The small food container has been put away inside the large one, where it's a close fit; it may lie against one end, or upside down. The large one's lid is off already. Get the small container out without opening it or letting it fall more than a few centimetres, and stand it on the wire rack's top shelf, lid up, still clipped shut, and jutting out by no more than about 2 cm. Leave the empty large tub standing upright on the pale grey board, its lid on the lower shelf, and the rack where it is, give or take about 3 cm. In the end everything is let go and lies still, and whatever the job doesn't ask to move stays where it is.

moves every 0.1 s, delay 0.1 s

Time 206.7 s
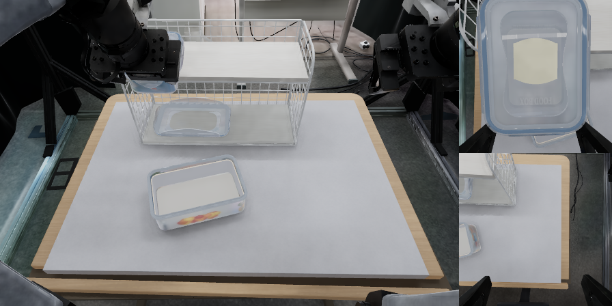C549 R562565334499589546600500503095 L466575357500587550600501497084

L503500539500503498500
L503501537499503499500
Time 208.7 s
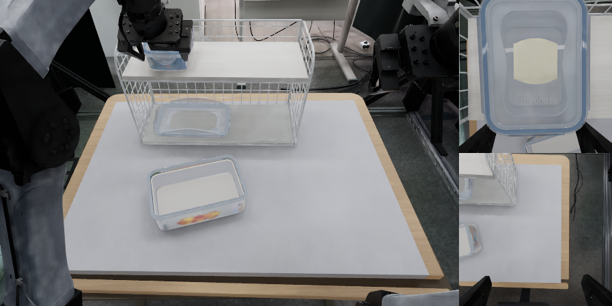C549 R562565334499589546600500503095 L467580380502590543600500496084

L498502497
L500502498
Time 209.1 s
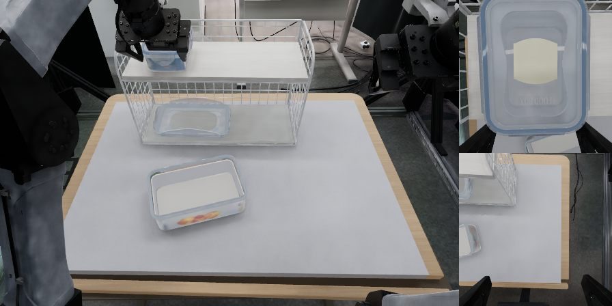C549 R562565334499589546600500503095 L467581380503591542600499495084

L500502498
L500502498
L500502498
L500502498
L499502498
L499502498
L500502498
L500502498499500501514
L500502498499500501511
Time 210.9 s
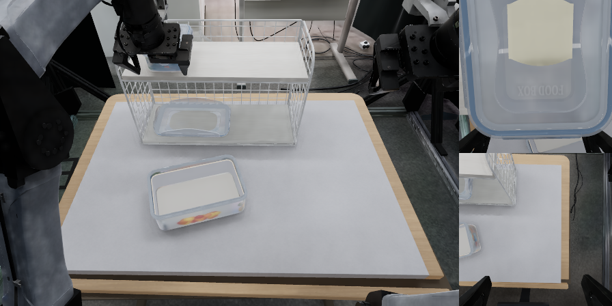C549 R562565334499589546600500503095 L465586374501594535600501495093

L502456483517499497500
L500458483516498498500
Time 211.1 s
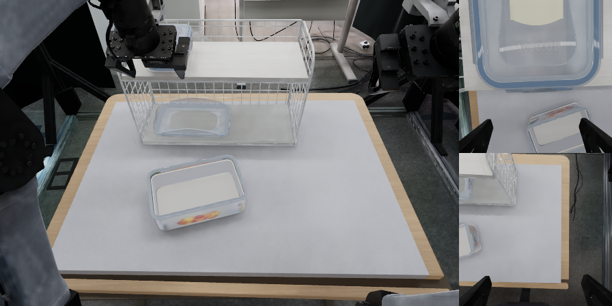C549 R562565334499589546600500503095 L466579369503591542600500493093

L499465479513498499500
L499462482513497499500
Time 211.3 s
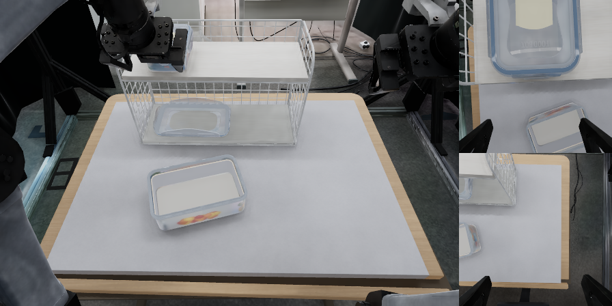C549 R562565334499589546600500503095 L466576364503589545600500493093

L498469491511497499500
L498480498508497500500
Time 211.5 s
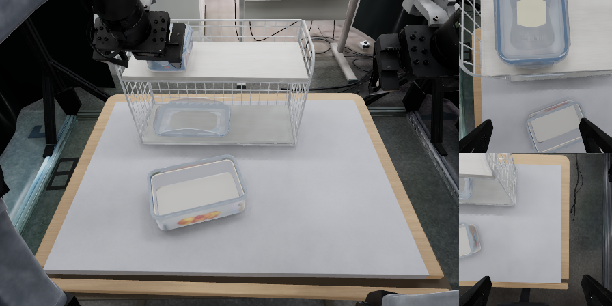C549 R562565334499589546600500503095 L466571362504587550600500492093

L498489501505497500500
L499492502504497500500
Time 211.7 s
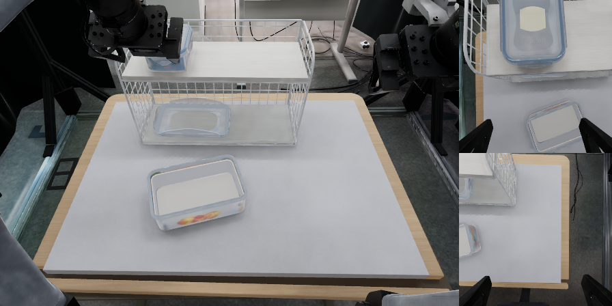C549 R562565334499589546600500503095 L466570362503586551600500493093

L499492502504497499500
L500492502504497499500
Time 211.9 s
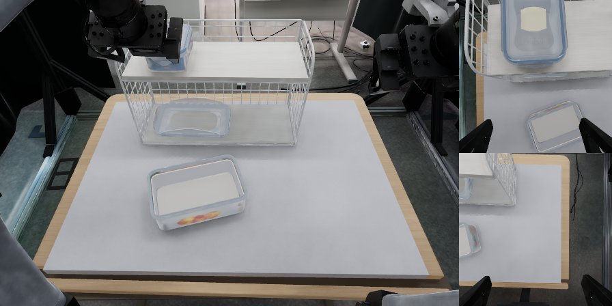C549 R562565334499589546600500503095 L466570362503586551600500493093

L500492502504498499500
L500493502504499499500
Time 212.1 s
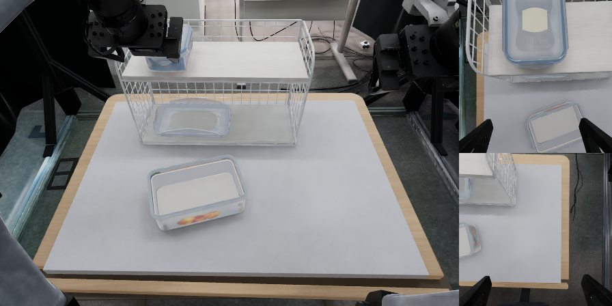C549 R562565334499589546600500503095 L466570362502586552600500495093

L499494501503499500500
L499496500
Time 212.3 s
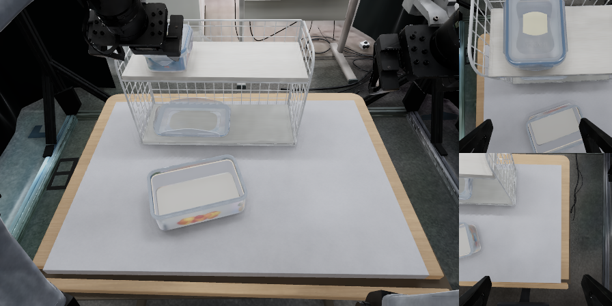C549 R562565334499589546600500503095 L466568362502584553600500495093

hold
hold
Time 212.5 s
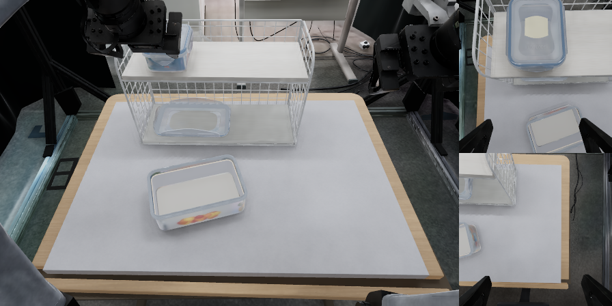C549 R562565334499589546600500503095 L465568362502584554600500496093

hold
hold
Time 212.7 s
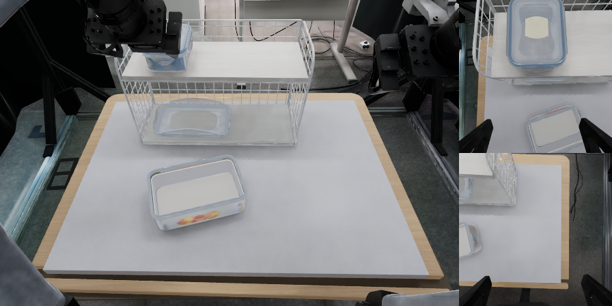C549 R562565334499589546600500503095 L465568362502584554600500496093

hold
hold
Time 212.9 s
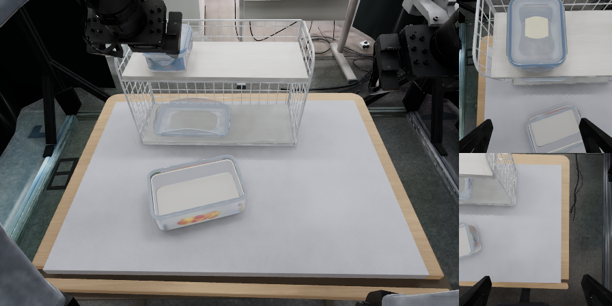C549 R562565334499589546600500503095 L465568362502584554600500496093

hold
hold
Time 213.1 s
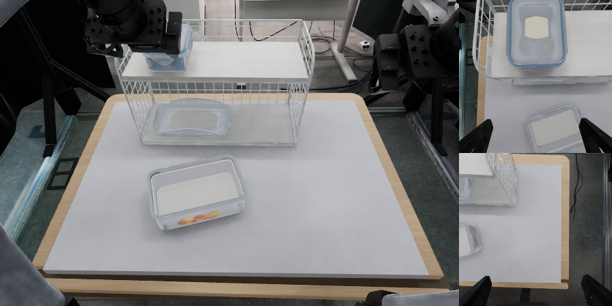C549 R562565334499589546600500503095 L465568362502584554600500496093

hold
hold
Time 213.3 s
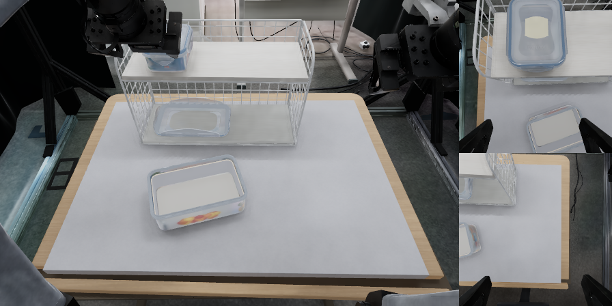C549 R562565334499589546600500503095 L465568362502584554600500496093

hold
hold
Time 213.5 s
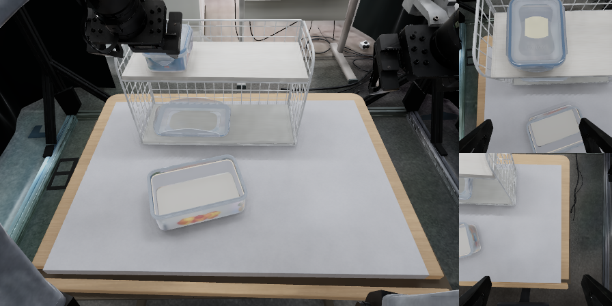C549 R562565334499589546600500503095 L465568362502584554600500496093

hold
hold
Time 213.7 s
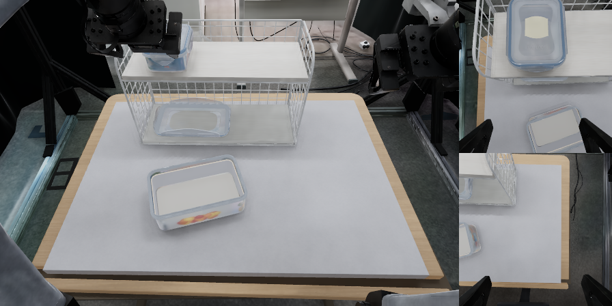C549 R562565334499589546600500503095 L465568362502584554600500496093

done
